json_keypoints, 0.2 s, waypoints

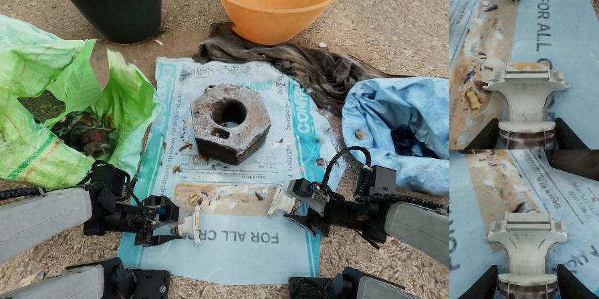R 193 -158 18, 29 68 -67, 92 -40 0, 63. L 136 129 21, 4 -75 -66, -100 -6 1, 59. Camera 53 -2 571, 47 4 -88, 4 -100 -2
{"right": {"points": [158.2, -239.6, 98.5, 155.4, -141.3, 18.2, 231.5, -174.3, 18.1]}, "left": {"points": [130.6, 218.6, 101.0, 96.1, 126.5, 21.6, 175.3, 131.4, 21.2]}}

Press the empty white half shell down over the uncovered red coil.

{"right": {"points": [158.2, -239.6, 98.4, 157.3, -142.0, 18.2, 229.8, -173.4, 18.1]}, "left": {"points": [130.9, 224.0, 101.5, 97.0, 134.4, 19.9, 172.7, 138.4, 19.3]}}
